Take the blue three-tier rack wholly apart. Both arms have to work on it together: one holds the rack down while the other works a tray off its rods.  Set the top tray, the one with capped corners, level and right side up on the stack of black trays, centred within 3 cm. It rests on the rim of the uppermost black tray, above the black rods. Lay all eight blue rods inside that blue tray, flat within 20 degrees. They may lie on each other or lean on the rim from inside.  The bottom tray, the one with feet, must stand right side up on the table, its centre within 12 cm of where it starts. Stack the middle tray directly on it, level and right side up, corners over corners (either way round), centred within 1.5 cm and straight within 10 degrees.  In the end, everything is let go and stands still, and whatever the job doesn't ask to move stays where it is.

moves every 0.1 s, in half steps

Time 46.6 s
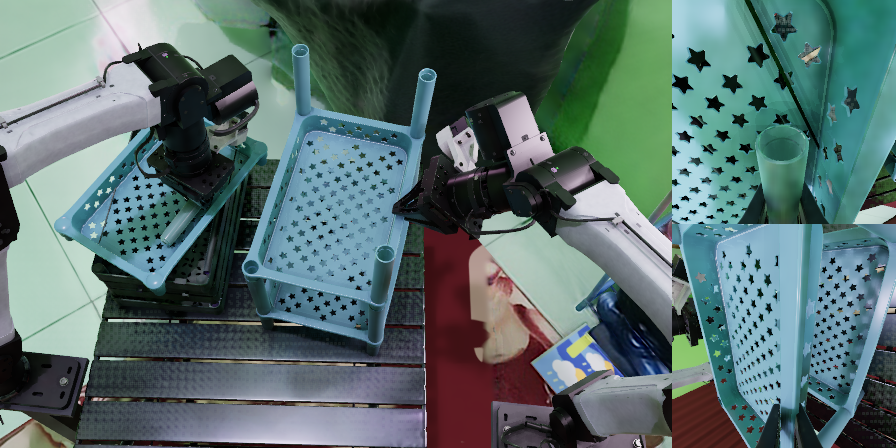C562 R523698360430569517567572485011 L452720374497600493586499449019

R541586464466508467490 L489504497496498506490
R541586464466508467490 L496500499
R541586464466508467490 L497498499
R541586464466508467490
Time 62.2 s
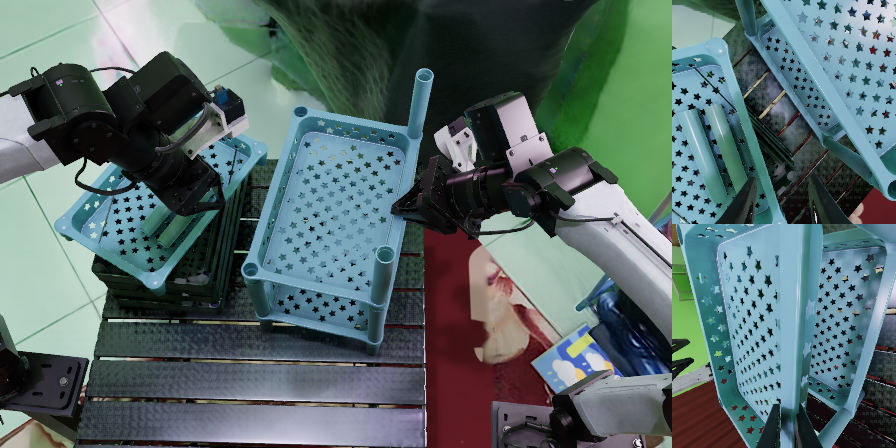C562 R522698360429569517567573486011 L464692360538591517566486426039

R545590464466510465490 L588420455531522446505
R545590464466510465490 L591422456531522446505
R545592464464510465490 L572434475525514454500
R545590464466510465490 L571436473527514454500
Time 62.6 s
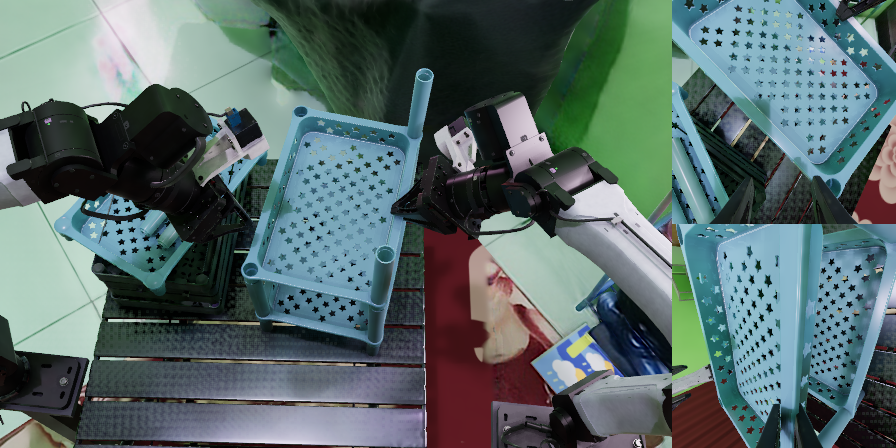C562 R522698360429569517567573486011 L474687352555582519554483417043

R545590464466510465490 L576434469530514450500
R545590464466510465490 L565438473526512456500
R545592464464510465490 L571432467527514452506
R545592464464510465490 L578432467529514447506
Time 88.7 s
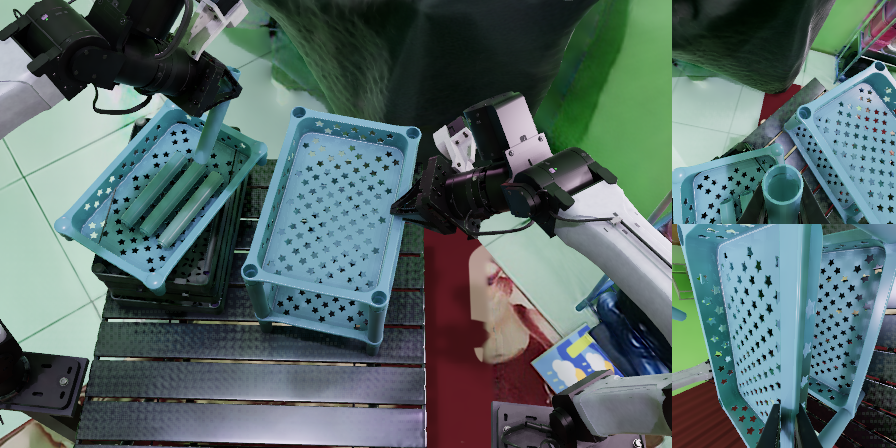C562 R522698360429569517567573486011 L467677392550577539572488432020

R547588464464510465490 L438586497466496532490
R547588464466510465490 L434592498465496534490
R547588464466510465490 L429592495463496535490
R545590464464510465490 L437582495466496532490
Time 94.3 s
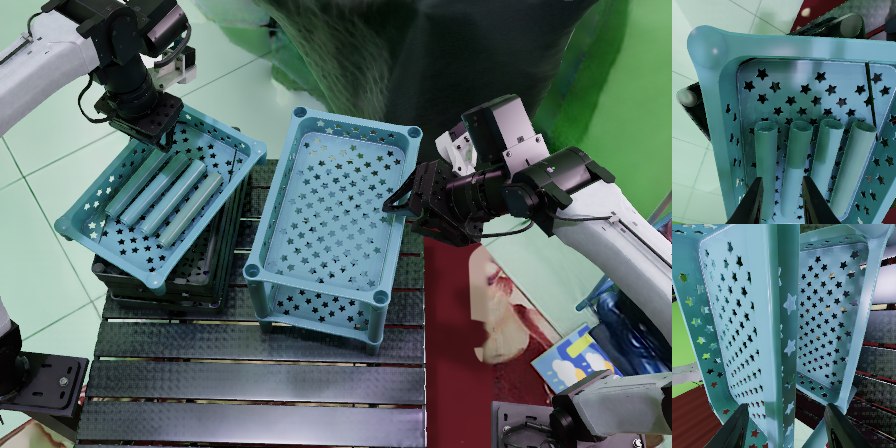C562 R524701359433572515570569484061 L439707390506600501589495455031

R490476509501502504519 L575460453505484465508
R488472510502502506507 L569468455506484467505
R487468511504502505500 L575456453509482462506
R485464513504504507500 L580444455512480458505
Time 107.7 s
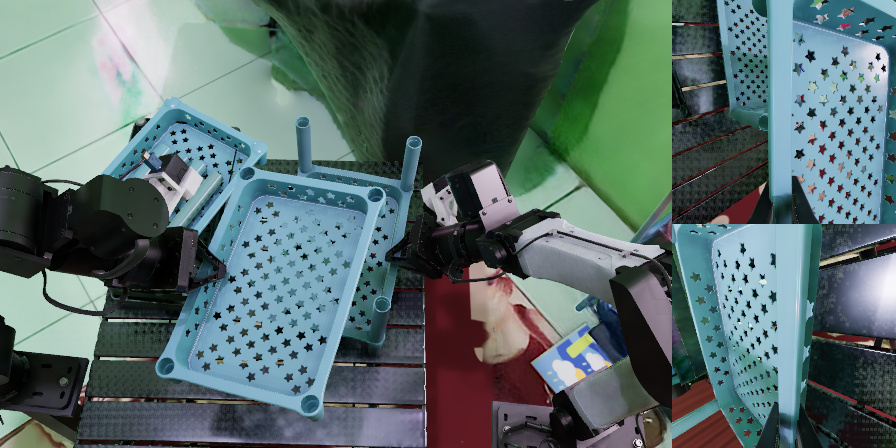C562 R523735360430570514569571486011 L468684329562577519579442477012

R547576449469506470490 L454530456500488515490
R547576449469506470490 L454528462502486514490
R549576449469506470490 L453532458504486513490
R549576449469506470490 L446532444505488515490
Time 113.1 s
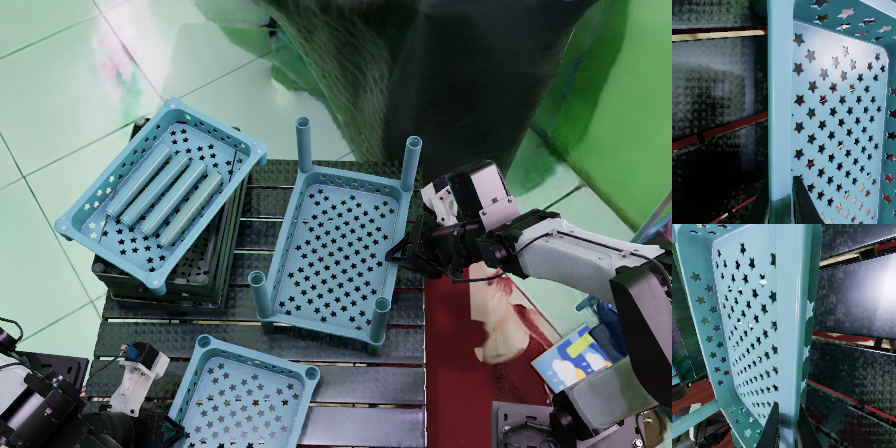C562 R523735360430570514569571486011 L449745298549584522586456476026

R549576449469506470490 L486482496498500501523
R547576449469506470490 L473470494500500500505
R547576449469506470490 L464458493500502500506
R549576449469506470490 L460454494
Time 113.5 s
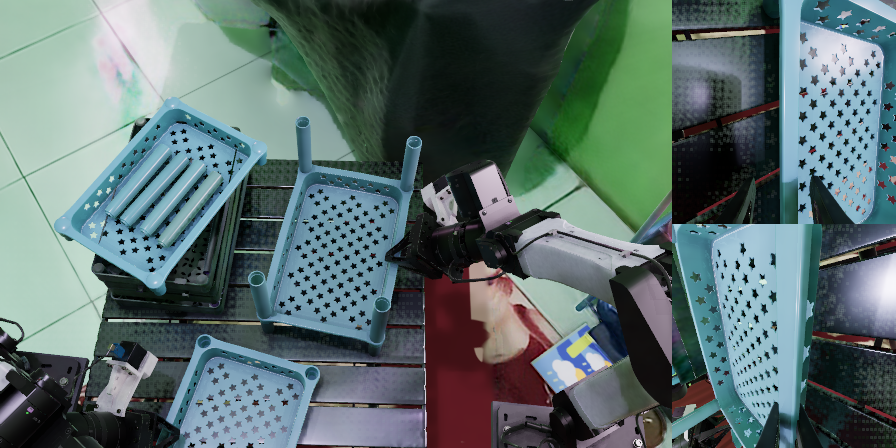C562 R523735360430570514569571486011 L446742297550584521586455476041

R547576449469506470490 L460454498501498502505
R549576449469506470490 L459452496
R549576449469506470490 L492450520514500498500
R547576449469506470490 L524450541528504495500
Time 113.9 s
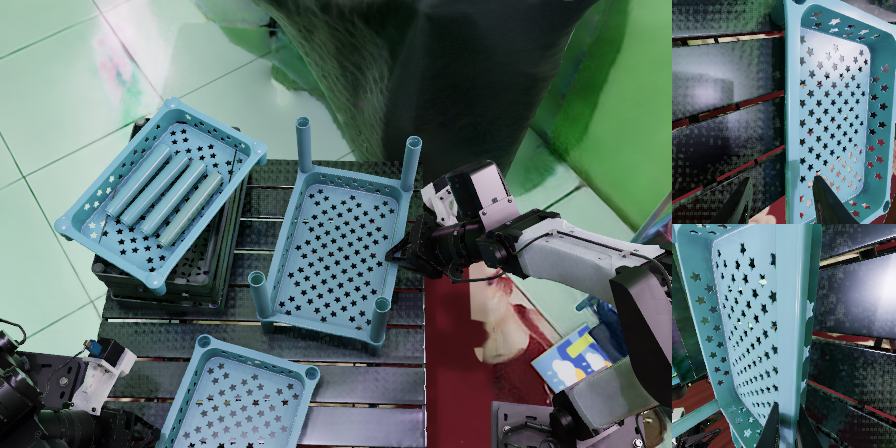C562 R523735360430570514569571486011 L441735296551583522585454475045

R549576449469506470490 L535460543530506495500
R549576449469506470490 L547460550536510495500
R547576449469506470490 L554456552540516494500
R547576449469506470490 L549460543534514495500
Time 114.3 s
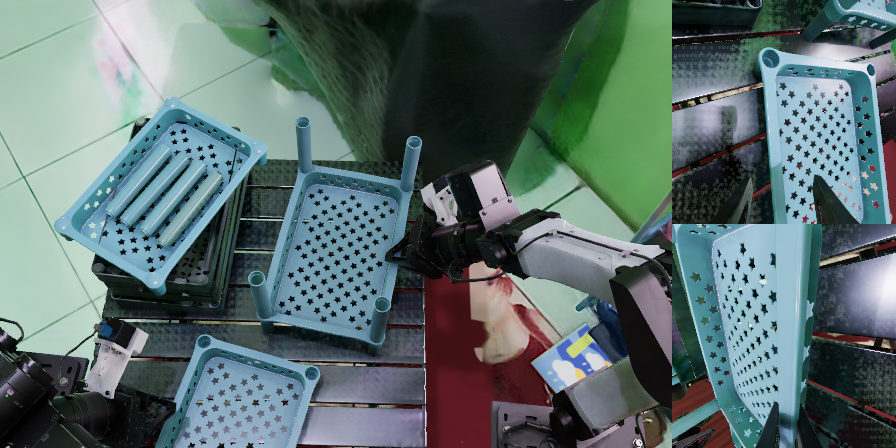C562 R523735360430570514569571486011 L446731305553578534584458467045

R549576449469506470490 L558458544537516492505
R549576449469506470490 L566458548539518492505
R547576449469506470490 L558462542533516492500
R549576449469506470490 L561466546536516488500
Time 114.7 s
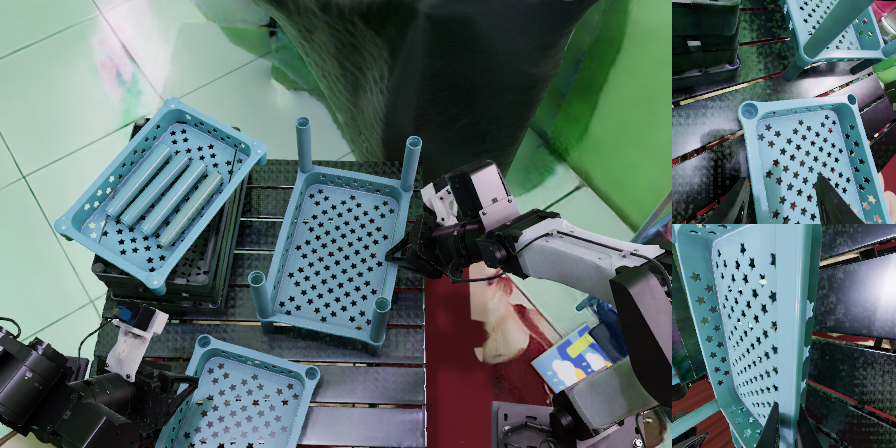C562 R523735360430570514569571486011 L453727313557570543581462456050

R549576449469506470490 L563470551541518489500
R547576449469506470490 L553478548535516491500
R549576449469506470490 L555482554537516492500
R549576449469506470490 L564478555539518490500
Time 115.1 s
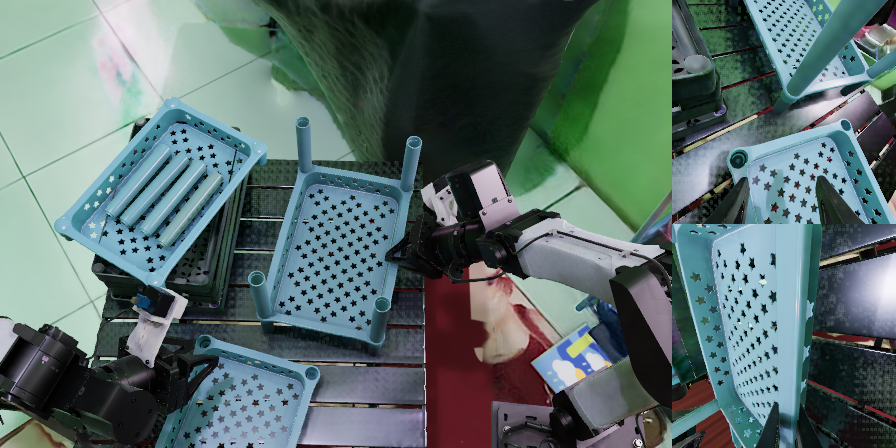C562 R523735360430570514569571486011 L460726321561561551577468446050

R547576449469506470490 L557480547534516489500
R547576449469506470490 L567470544538518488500
R549576449469506470490 L580458541539520485500
R549576449469506470490 L570460536533516485500
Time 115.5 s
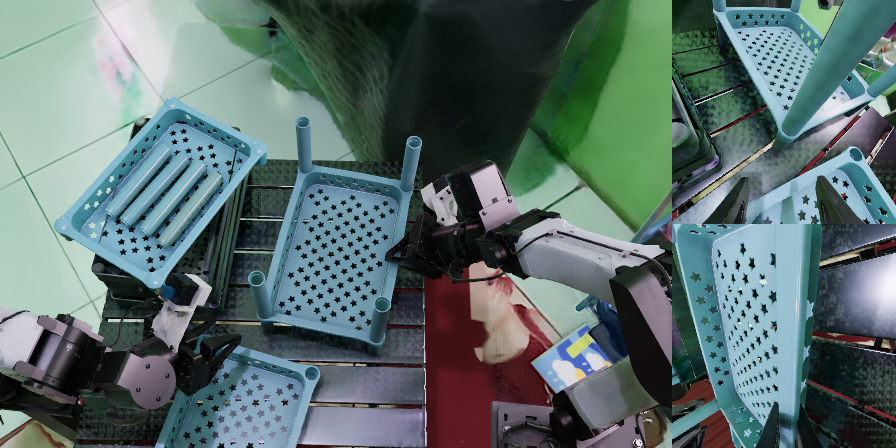C562 R523735360430570514569571486011 L467726330565551557574477436050

R547576449469506470490 L558448523537516484506
R547576449469506470490 L547436510541520483506
R549576449469506470490 L531430505546518481500
R549576449469506470490 L518432505549516482500
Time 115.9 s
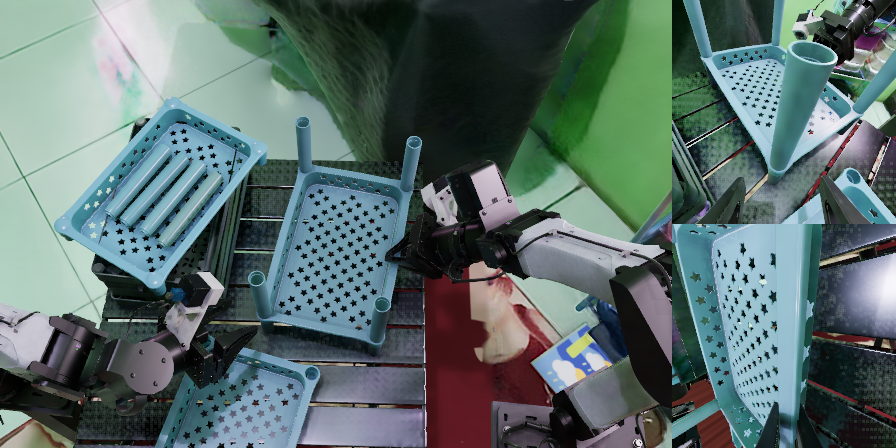C562 R523735360430570514569571486011 L471722332571539559568485428055

R547576449469506470490 L523448512541512483500
R547576449469506470490 L535456516531510484500
R549576449469506470490 L543466516520510485500
R549576449469506470490 L539468517516508484500
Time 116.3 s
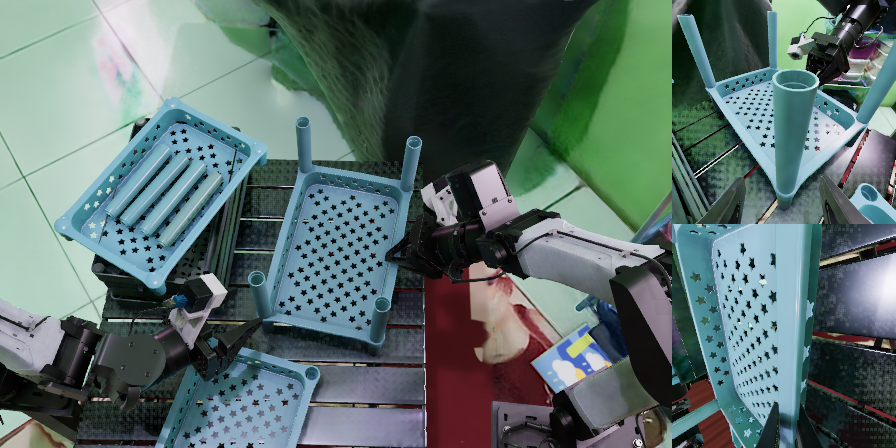C562 R523735360430570514569571486011 L473719335574527562565497424055

R547576449469506470490 L537470509512510486500
R547576449469506470490 L533472504508510487500
R549576449469506470490 L531474505506510487500
R549576449469506470490 L531476505506510487500
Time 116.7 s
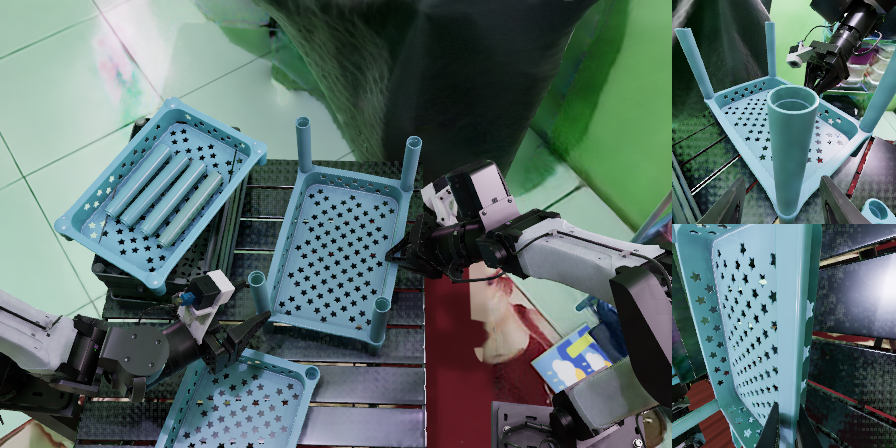C562 R523735360430570514569571486011 L476719337575522563564500423055

R549576449469506470490 L533478504506510487500
R549576449469506470490 L529476499505510488500
R547576449469506470490 L524472496505510488500
R547576449469506470490 L522470495502508487500
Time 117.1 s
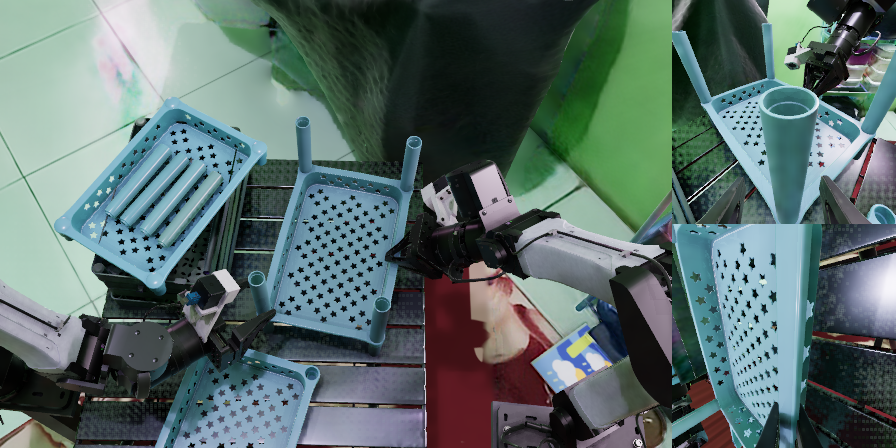C562 R523735360430570514569571486011 L478719338576521562563501422055

R549576449469506470490 L520472496501508489500
R549576449469506470490 L518476496501506491500
R547576449469506470490 L518478496501506491500
R549576449469506470490 L516478497501506491500
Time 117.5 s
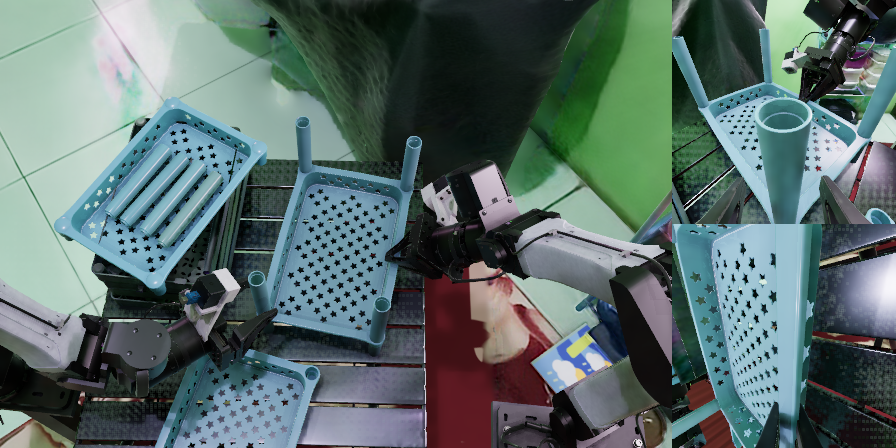C562 R523735360430570514569571486011 L479718338577519561562501421055

R549576449469506470490 L514482498499504492500
R549576449469506470490 L508490498
R547576449469506470490 L504496499
R547576449469506470490
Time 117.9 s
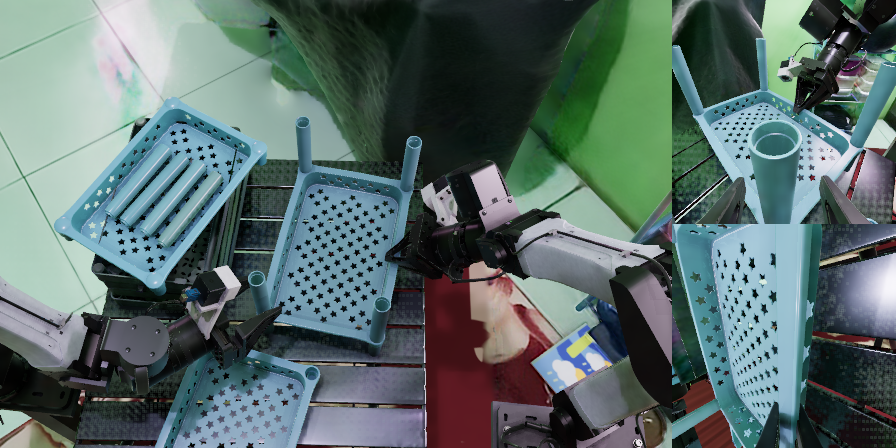C562 R523735360430570514569571486011 L480716338579516560561498420055

R549576449469506470490
R549576449469506470490
R547576449469506470490 L499504504501498502460
R549576449469506470490 L499504511501500502460
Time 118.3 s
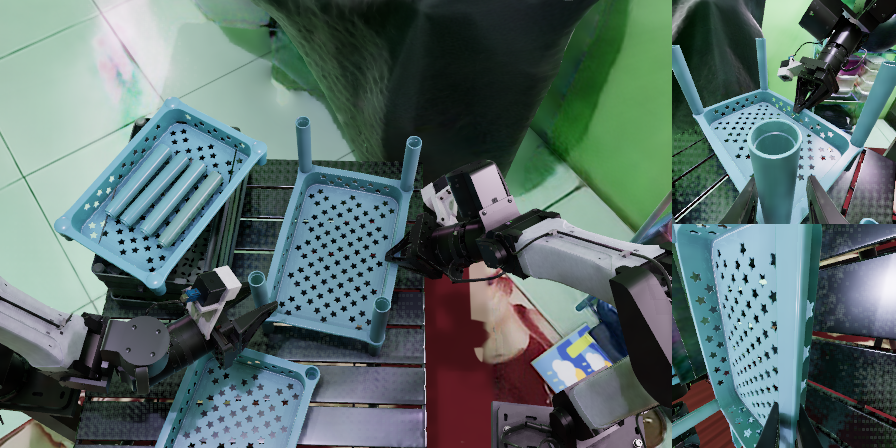C562 R523735360430570514569571486011 L480716338578516560561499421028

R549576449469506470490 L499502509501500502464
R549576449469506470490 L501502504500502500481
R549576449469506470490 L499502503500500500482
R549576449469506470490 L499502503500500500482
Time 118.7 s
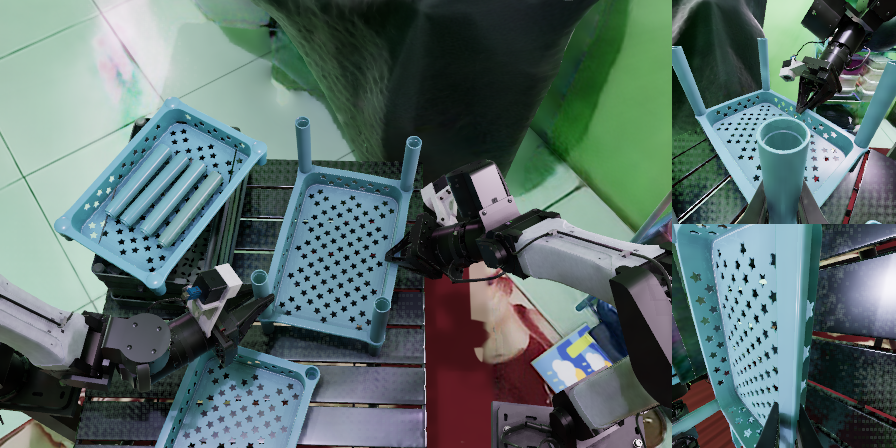C562 R523735360430570514569571486011 L480716339578516560561500421019

R549576449469506470490 L503482503499500492490
R549576449469506470490 L508462504499498484490
R549576449469506470490 L512440505498498473490
R549576449469506470490 L514418504497498465490
R549576449469506470490 L514418504497498465490
R549576449469506470490 L514420504497498465490
R549576449469506470490 L514420504497498465490
R549576449469506470490 L514420504497498465490
R549576449469506470490 L514420504497498465490
R549576449469506470490 L514420504497498465490
R547576449469506470490 L514422504497498465490
R549576449469506470490 L514422504498498467490
R549576449469506470490 L516406503497498459490
R549576449469506470490 L518388503496498453490
R549576449469506470490 L518390503496498453490
R549576449469506470490 L518390503496498453490
R548576447469506470490 L517392501496498453490
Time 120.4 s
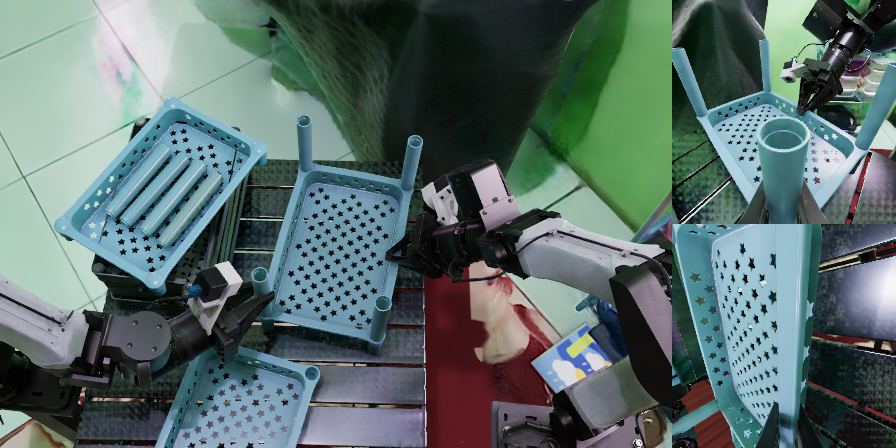C562 R523734361430570515569572486011 L480715339578516561561500421019

R548576447469506470490 L516394499496498453490
R548576447469506470490 L516394499496498453490
R548576447469506470490 L516394499496500453490
R548576447469504470490 L516394499496500453490
R548576447469504470490 L516394499496500453490
R547576445469504470490 L516398499496500455490
R546578446469504470490 L516400499496500455490
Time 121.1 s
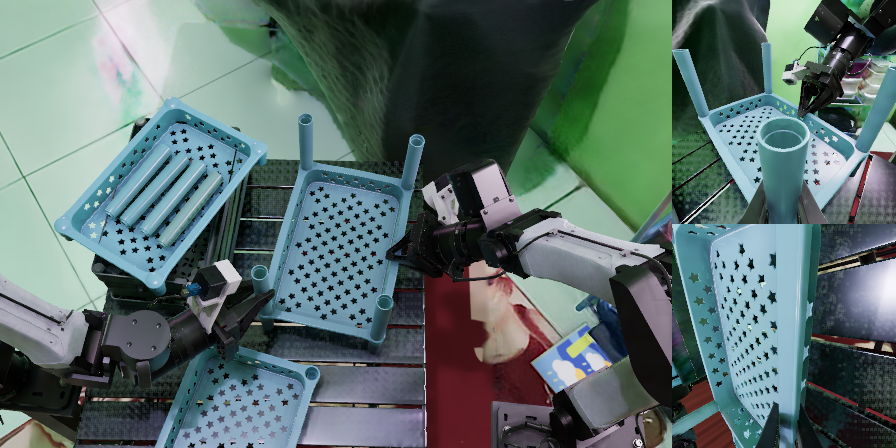C562 R523734361430570515568572486011 L480715340577515561562499422019

R545578444469504470490 L516400497496500455490
R545578444469504470490 L516388499495500451490
R547578443469504470490 L516376499495500445490
R547578443469504468490 L516364499496500440490
R545576444469504470490 L508388498494500449490
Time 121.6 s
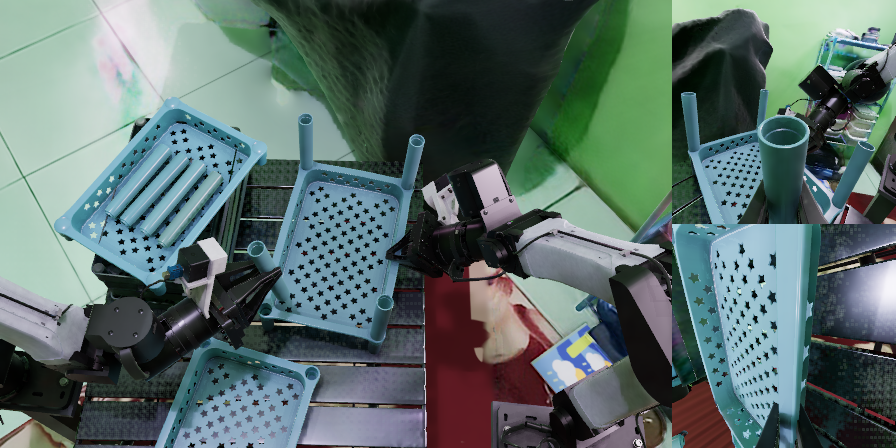C562 R523734361430570515568572486011 L484695340578494562560481422019

R545576444469504470490 L493476498498500486490
R545576444469504470490 L495524497498500507490
R547576443469504470490 L495538497500500513490
R547576443469504470490 L495540497500500515490
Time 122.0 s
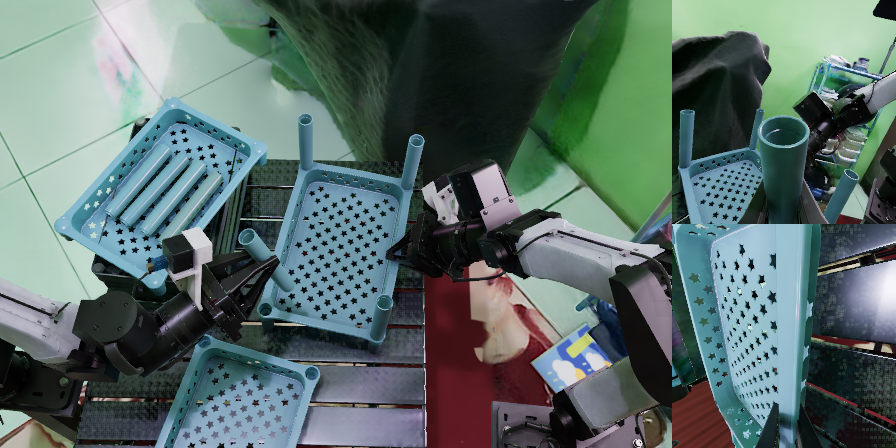C562 R523734361430570515568572486011 L483690340578488562558475423019

R547576443469504470490 L497542497500500515490
R547576443469504470490 L497544497499500517490
R547576443469504470490 L497544497499500517490
R547576443469504470490 L497544497499502517490
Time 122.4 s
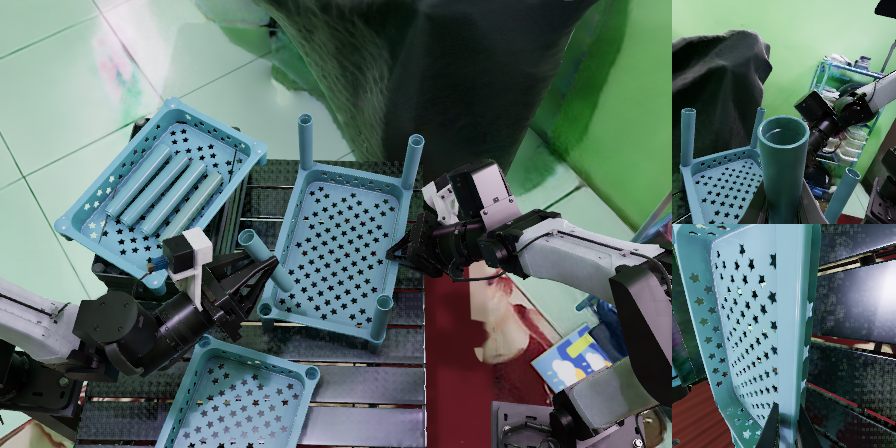C562 R523734361430570515568572486011 L483691340578490562559476423019

R547576443469504470490 L497536499500502513490
R547576443469504470490 L499524498501500508490
R547576443469504470490 L501510497
R547576443469504470490
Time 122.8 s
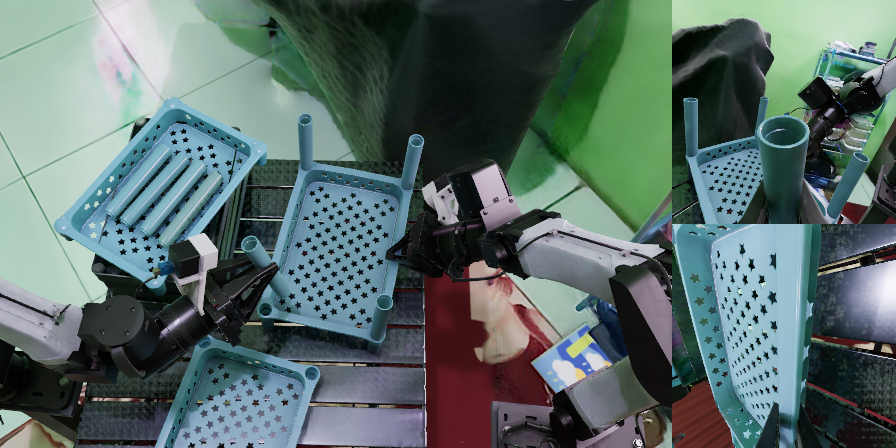C562 R523734361430570516568572486011 L483695340578494562560479423019

R547576443469504470490
R547576443467504471490
R547576443467504471490
R547576443469504470490
R547576443469504470490
R547576443469504470490
R547576443469504470490
R547576443467504471490
R547576443467504471490
R547576443467504471490
R547576443469504470490
R547576443469504470490
R547576443467504471490
R547576443467504471490 L489498512488500510490
R547576443467504471490 L476500524478500522490
R547576443469504470490 L467502536468498531490
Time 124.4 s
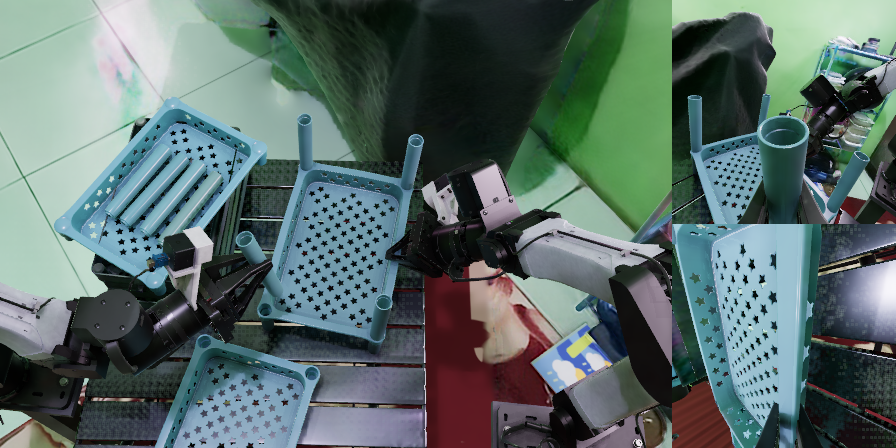C562 R523735361430570516568572486011 L480693342578499563561477424019

R547576443469504470490 L468514544465498541490
R547576443467504471490 L474540542462500552490
R547576443467504471490 L470562539460504559490
R547576443467504471490 L465566534456504560490
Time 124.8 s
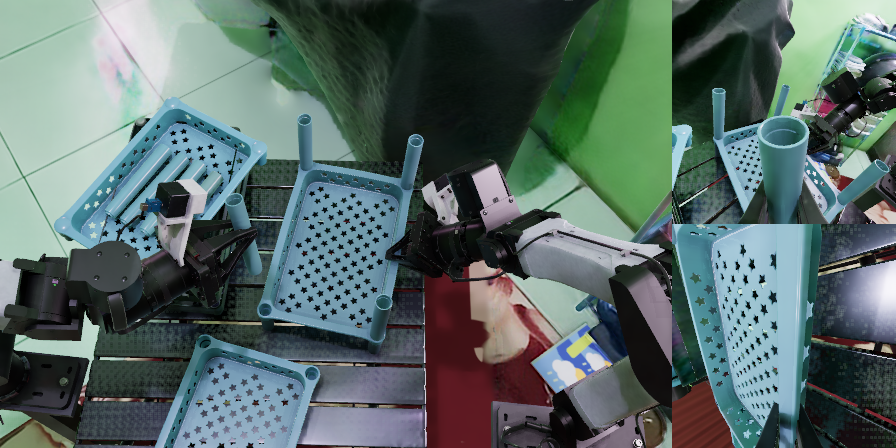C562 R523735361430570516568572486011 L476690350575521563566474430019

R547576443467504471490 L457558530456504558490
R547576443467504471490 L457548529454504554490
R547576443467504471490 L452540526456504552490
R547576443469504470490 L449538525455502550490
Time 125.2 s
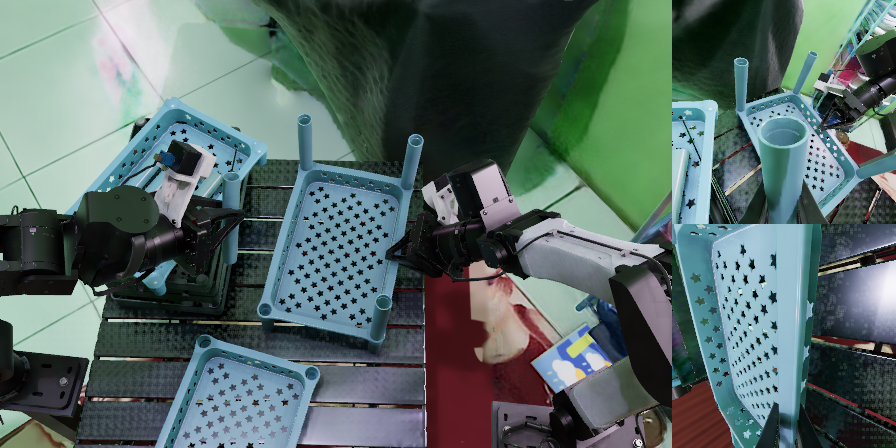C562 R523735361430570516568572486011 L470693357567548557572476435019

R547576443467504471490 L450538522455504550490
R547576443467504471490 L450542522453504551490
R547576443467504471490 L448538521453504551490
R547576443467504471490 L447534519455504550490
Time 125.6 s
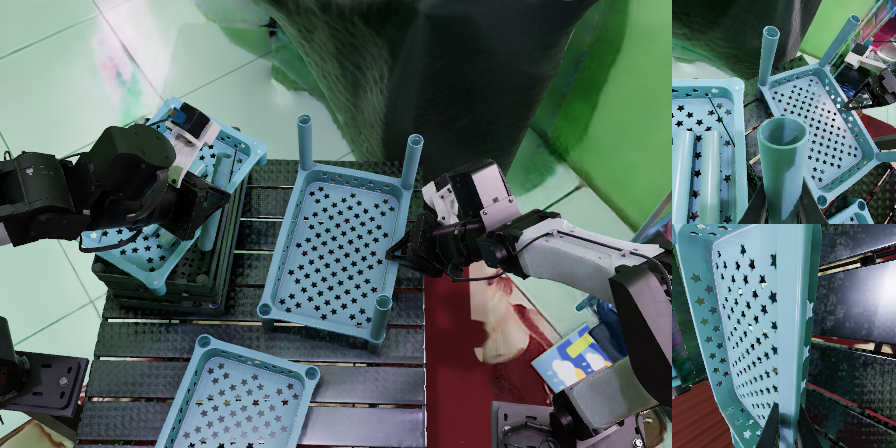C562 R523735361430570516568572486011 L465695364554571546578479441019

R547576443467504471490 L446532515455504548490
R547576443467504471490 L444534514455504548490
R547576443467504471490 L442534514455504548490
R547576443467504471490 L443536512455504548490
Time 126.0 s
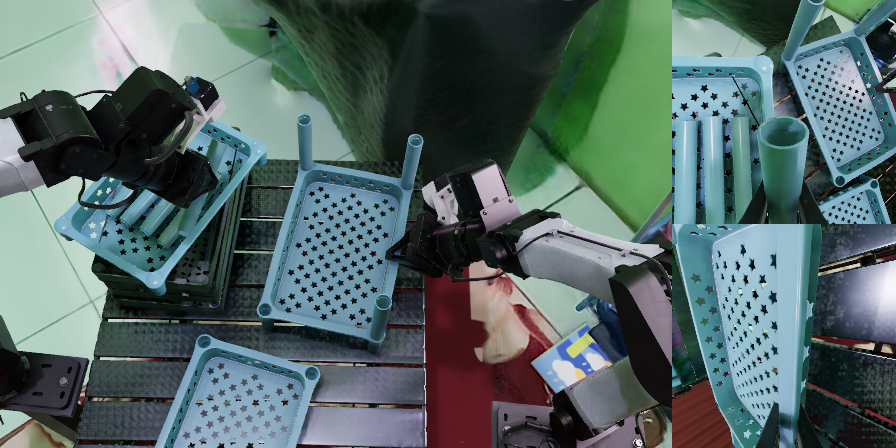C562 R523735361430570516568572486011 L459697370537587531582484446019

R547576443467504471490 L442536510455504548490
R547576443467504471490 L440538509454504546490
R547576443467504471490 L438538509454504546490
R547576443467504471490 L440544504454502546490
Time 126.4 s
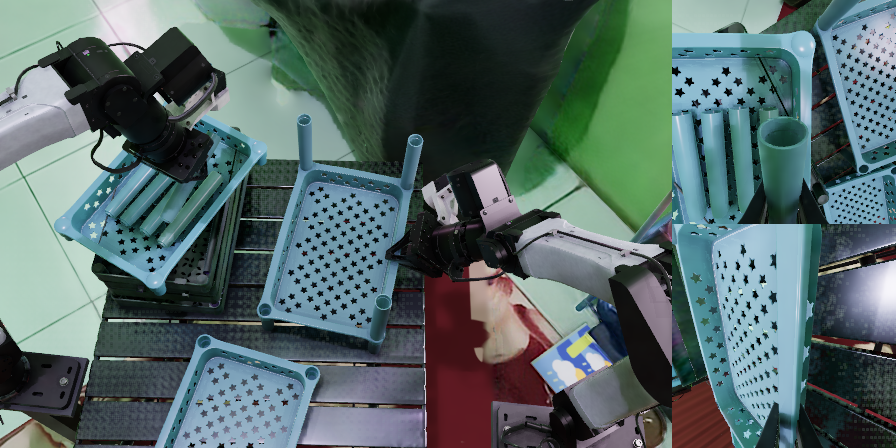C562 R523735361430570516568572486011 L455701375521596516585491448019

R547576443467504471490 L444548501453502544490
R547576443467504471490 L455538489463502535490
R547576443467504471490 L461536483469502527490
R547576443467504471490 L468530479477502520490
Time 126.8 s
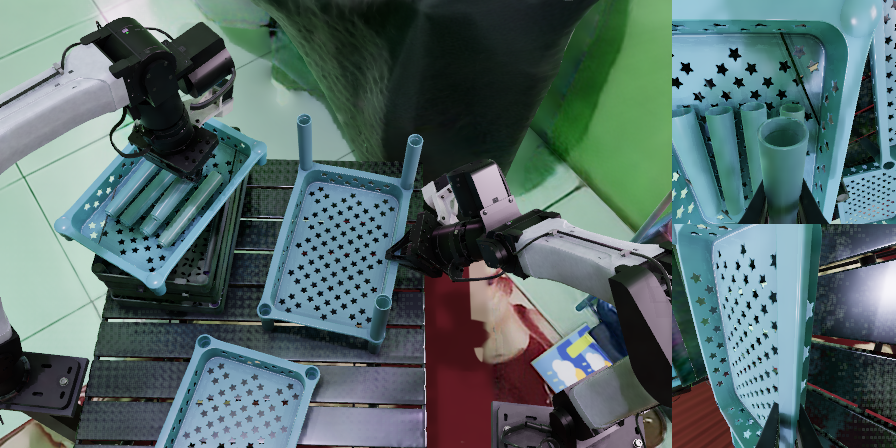C562 R523735361430570516568572486011 L450709378504600501586497449019

R547576443467504471490 L476528483480500517490
R547576443467504471490 L479530488482498516490
R547576443469504470490 L480532490482498516490
R547576443467504471490 L480530490482498516490
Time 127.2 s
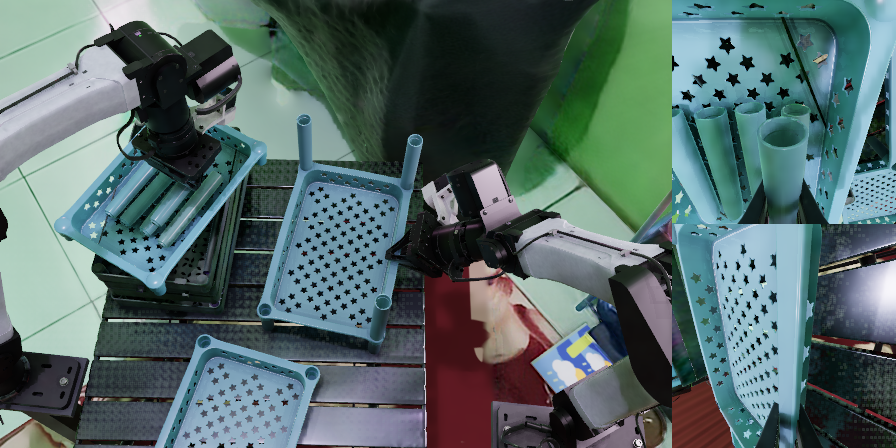C562 R523735361430570516568572486011 L450712377501600497586498449019

R547576443467504471490 L480526490484498516490
R547576443467504471490 L479524488484498516490
R547576443467504471490 L478524490483498514490
R547576443467504471490 L479518488485498513490
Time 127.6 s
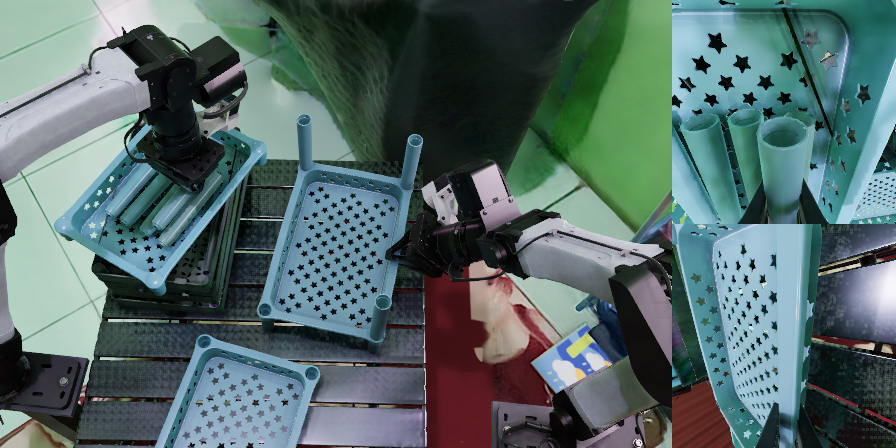C562 R523735361430570516568572486011 L450716377497600494586499449019

R547576443467504471490 L480512490487498512490
R547576443467504471490 L477508488488498510490
R547576443467504471490 L479506488488498510490
R547576443467504471490 L479506488488498510490
R547576443467504471490 L479506488488498510490
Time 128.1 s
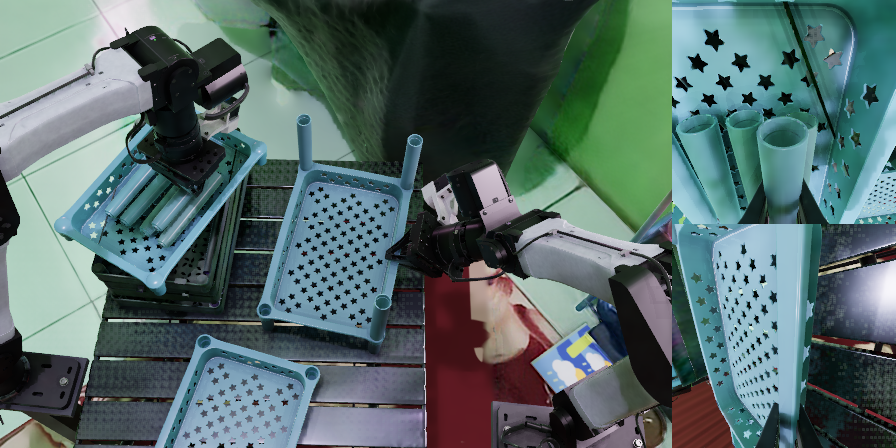C562 R523735361430570516568572486011 L450716377496600493586500449019

R547576443467504471490 L480506492490498509490
R547576443467504471490 L485506492492498507490
R547576443467504471490 L489506493494500506490
R547576443467504471490 L492506494495500504490
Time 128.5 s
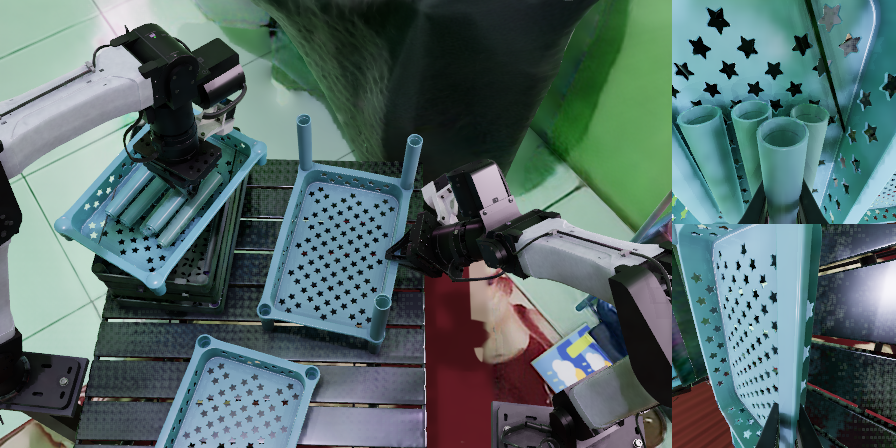C562 R523735361430570516568572486011 L448716376494599489587500450019

R547576443467504471490 L497504497
R547576443467504471490 L499504498
R547576443467504471490
R547576443467504471490
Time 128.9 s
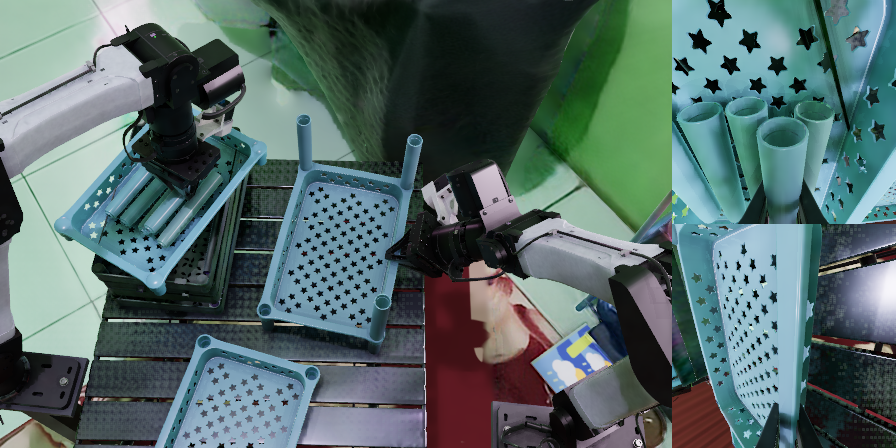C562 R523735361430570516568572486011 L447716376493599488587500450019

R547576443467504471490
R547576443467504471490
R547576443467504471490
R547576443467504471490
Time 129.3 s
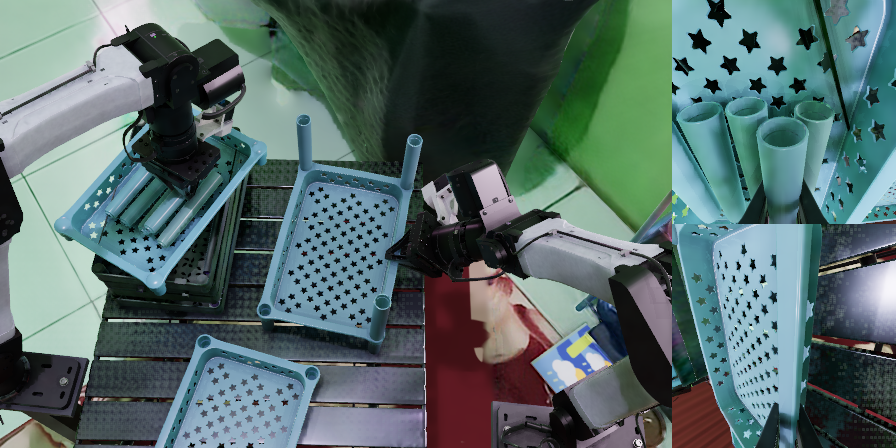C562 R523735361430570516568572486011 L447716376493599488586500450019

R547576443467504471490
R547576443467504471490
R547576443467504471490 L502500499500500500514
R547576443467504469490 L502498499500500500511
R547576443467504471490 L505456503514500491509
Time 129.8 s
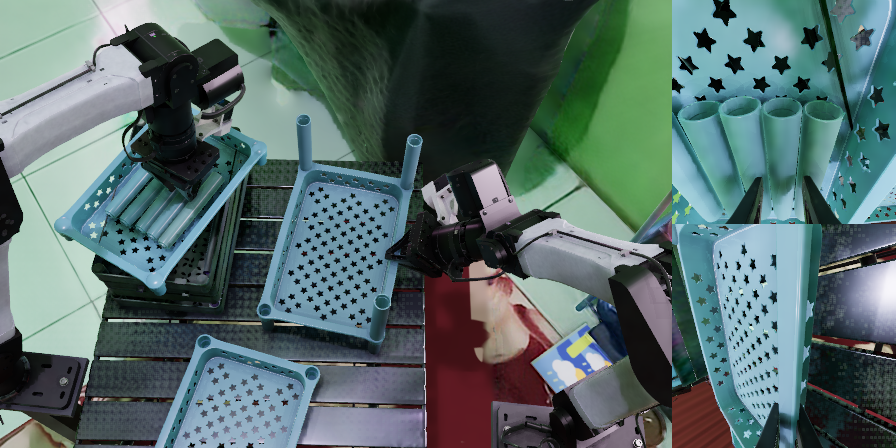C562 R523735361430570516568572486011 L447716376492599489586501450030

R547576443467504471490 L510414505528500483500
R547576443467504471490 L525408511541496478500
R547576443467504471490 L541406516555492474500
R547576443467504471490 L555424522560486472505
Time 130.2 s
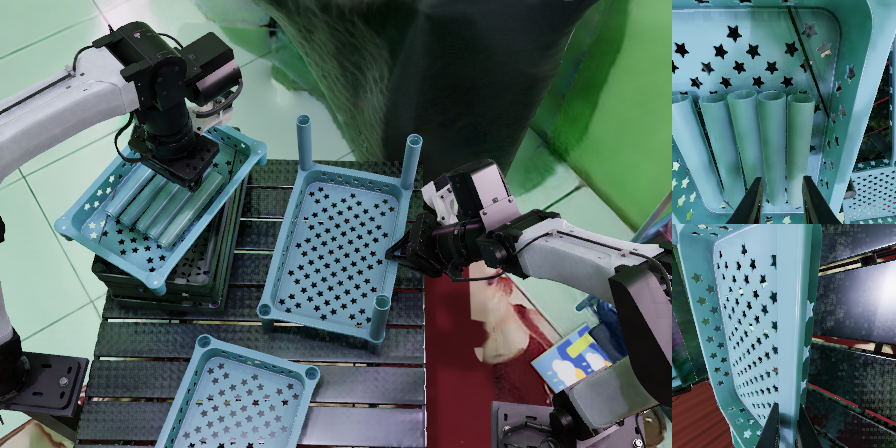C562 R523735361430570516568572486011 L450709376499600502586502450031

R547576443467504471490 L560448529561482474505
R547576443467504471490 L560464536562478476506
R549576442467504469490 L566462542563478474500
R549576442467504469490 L567452546566476470505
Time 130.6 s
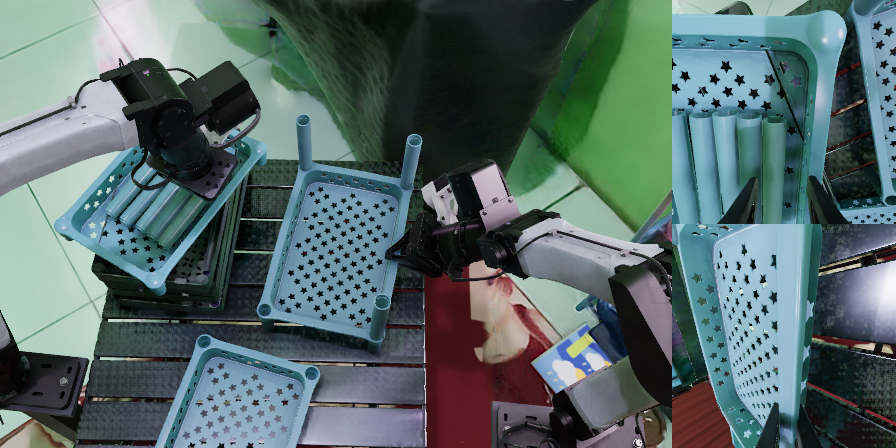C562 R523735361430570516568572486011 L457711376502597524589510455038

R549576442467504471490 L570442549569476465500
R549576442467504471490 L568438550569476465505
R549576442467504471490 L568434550570476463500
R547576443467504471490 L570430549570476463505
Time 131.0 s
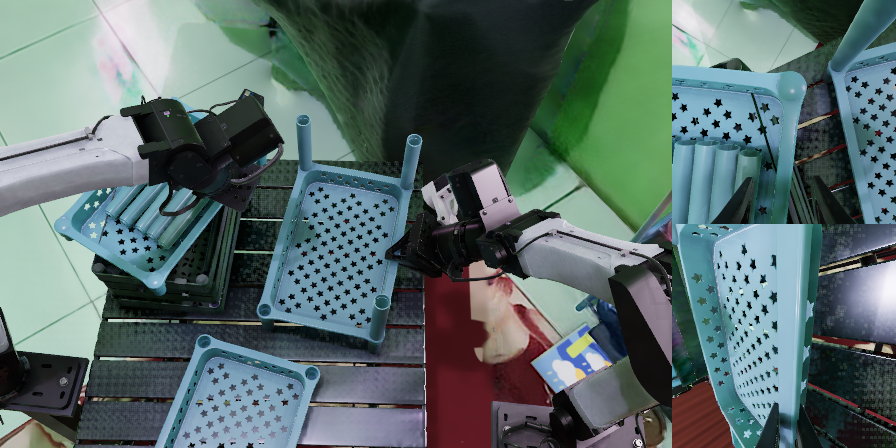C562 R523735361430570516568572486011 L466712379506587549592514463043

R547576443467504471490 L570428547569476461500
R549576442467504469490 L570424547569476461505
R549576442467504469490 L567430546568476462500
R549576442467504471490 L567436544566476464505
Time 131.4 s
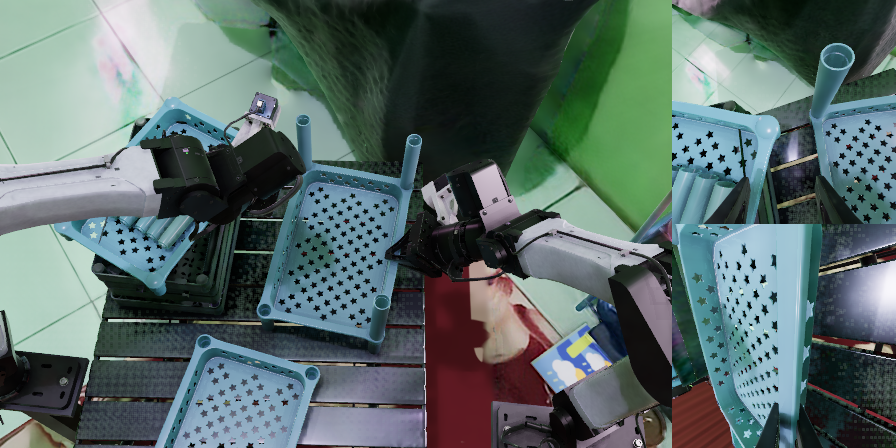C562 R523735361430570516568572486011 L474708382511572569595513471049

R549576442467504471490 L566444542564476465500
R549576442467504471490 L567444537564476465505
R549576442467504469490 L564440536566476464500
R549576442467504469490 L555444547564476463500
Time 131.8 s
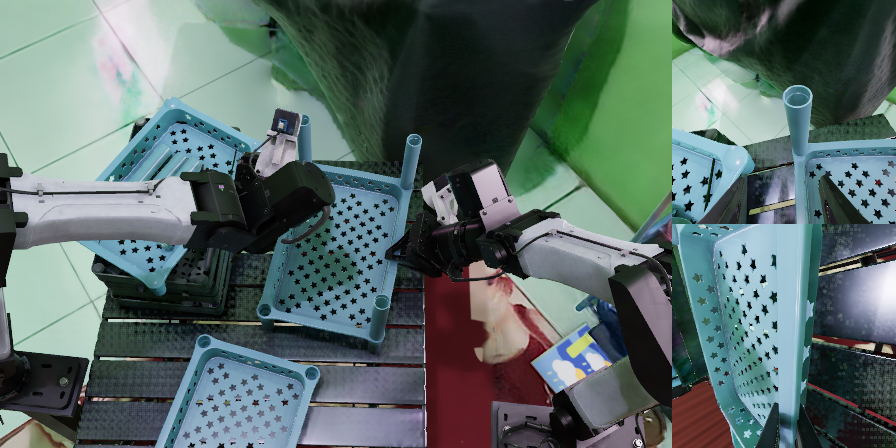C562 R523735361430570516568572486011 L485709387510548587598511482054

R549576442467504469490 L544450557558478465500
R549576442467504471490 L527448550545482469500
R549576442467504471490 L519448546535486472500
R549576442467504469490 L508448546529488474500
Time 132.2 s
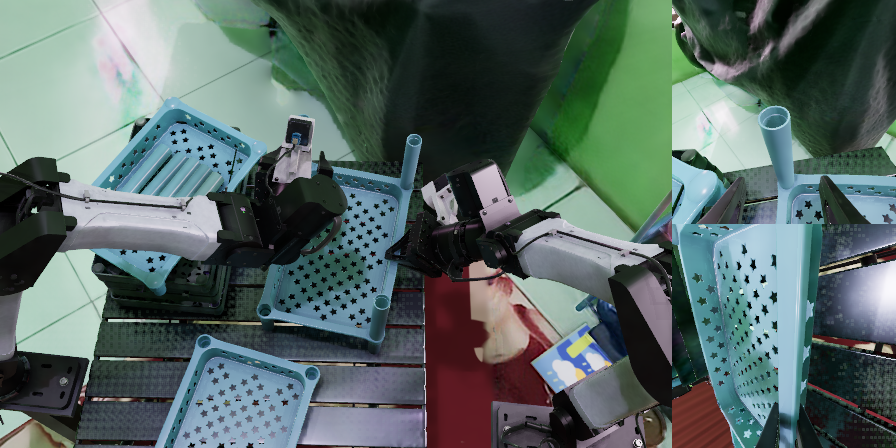C562 R523735361430570516568572486011 L490711392509532594599507488054

R549576442467504469490 L504456545526490477500
R549576442467504471490 L500468540521490481500
R549576442467504471490 L502470533518492484500
R549576442467504469490 L505466528517492482500
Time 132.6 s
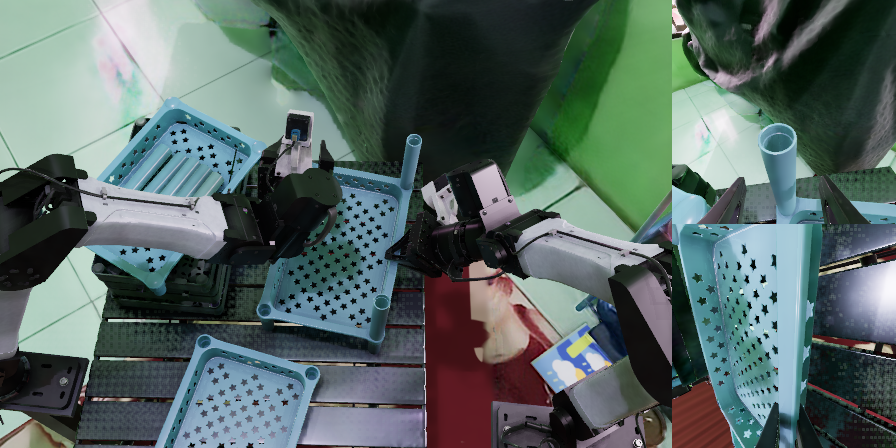C562 R523735361430570516568572486011 L490712397508525596599505490054

R549576442467504469490 L502464527515494482500
R549576442467504469490 L500468527515494482500
R549576442467504471490 L498470528514494485500
R549576442467504471490 L501470523512494486500
